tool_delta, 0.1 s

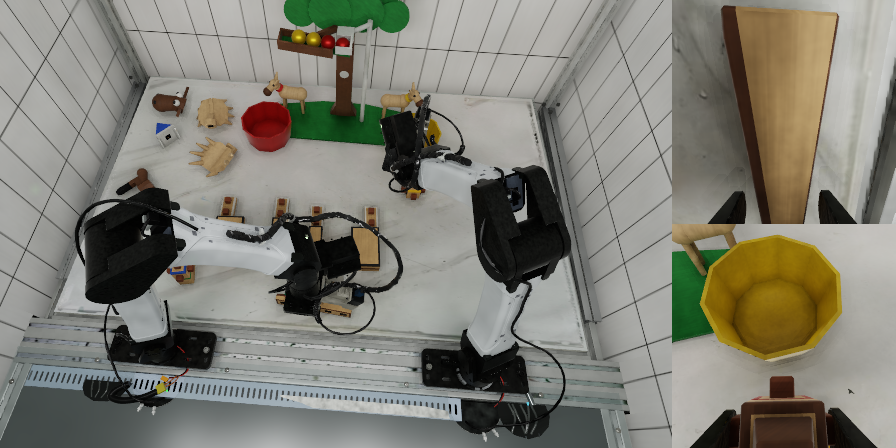R 178 755 587, 23 71 67, 95 0 -32, 53. L -53 821 265, 1 100 0, -13 0 -99, 45. Camera 847, 1 88 48, 100 -1 0

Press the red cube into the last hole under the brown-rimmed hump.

R500500500500500500459 L498501501500500499499
